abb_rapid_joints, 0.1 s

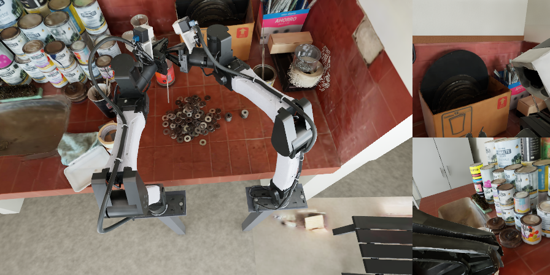R joints 32 104 95 5 -40 9, 397 150 380, 30 95 -5, 93 -30 -21, 4. L joints 0 71 61 18 31 -5, 401 147 418, 85 -51 13, -51 -86 1, 3. Camera -198 44 902, 47 -1 -88, -5 -100 -2
T_ROB_R: MoveAbsJ [32.0,104.3,94.8,4.9,-39.8,9.2], vmax, fine, tool0;
T_ROB_R: g_MoveTo 3.6;
T_ROB_L: MoveAbsJ [-0.2,70.7,61.0,17.8,30.9,-4.6], vmax, fine, tool0;
T_ROB_L: g_MoveTo 3.1;

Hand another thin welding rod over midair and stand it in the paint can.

T_ROB_R: MoveAbsJ [31.3,104.6,95.2,4.6,-40.3,8.2], vmax, fine, tool0;
T_ROB_R: g_MoveTo 0.0;
T_ROB_L: MoveAbsJ [0.6,69.8,60.6,18.1,31.8,-4.9], vmax, fine, tool0;
T_ROB_L: g_MoveTo 34.3;
